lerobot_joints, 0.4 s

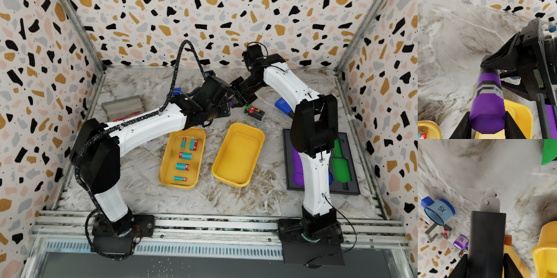R joints 21 129 116 -60 -27 67, 443 -51 124, 9 52 -85, -64 -62 -44, 38. L joints -45 102 80 -24 -14 -42, 375 -12 185, 66 -31 -69, -8 -94 34, 34. Camera -136 0 842, 50 3 -87, 3 -100 -2
{"right_j1.pos": 21.3, "right_j2.pos": 128.7, "right_j3.pos": 115.8, "right_j4.pos": -59.7, "right_j5.pos": -26.8, "right_j6.pos": 67.2, "right_grip.pos": 40, "left_j1.pos": -45.4, "left_j2.pos": 101.7, "left_j3.pos": 80.1, "left_j4.pos": -23.8, "left_j5.pos": -14.2, "left_j6.pos": -41.8, "left_grip.pos": 36}

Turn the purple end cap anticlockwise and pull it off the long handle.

{"right_j1.pos": 21.5, "right_j2.pos": 128.9, "right_j3.pos": 115.8, "right_j4.pos": -59.9, "right_j5.pos": -27.6, "right_j6.pos": 66.9, "right_grip.pos": 26, "left_j1.pos": -45.2, "left_j2.pos": 102.4, "left_j3.pos": 80.2, "left_j4.pos": -23.6, "left_j5.pos": -13.9, "left_j6.pos": -42.0, "left_grip.pos": 22}
